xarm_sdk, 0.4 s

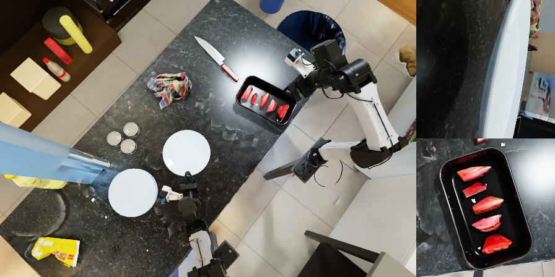R 276 -358 310, 44 1 -90, -2 -100 -2, 95. L 335 129 92, 73 -55 -42, 33 -26 91, 6. Camera 213 137 1143, 16 -16 -97, -71 -71 0
right.set_servo_cartesian([275.7, -357.5, 309.9, -178.9, -26.2, -1.5])
right.set_gripper_position(850)
left.set_servo_cartesian([334.7, 129.4, 92.1, 114.7, -0.7, 52.7])
left.set_gripper_position(55)

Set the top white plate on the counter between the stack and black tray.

right.set_servo_cartesian([275.7, -357.5, 310.0, -178.9, -26.2, -1.5])
left.set_servo_cartesian([305.9, 87.9, 66.7, 115.4, 0.8, 50.4])
left.set_gripper_position(0)
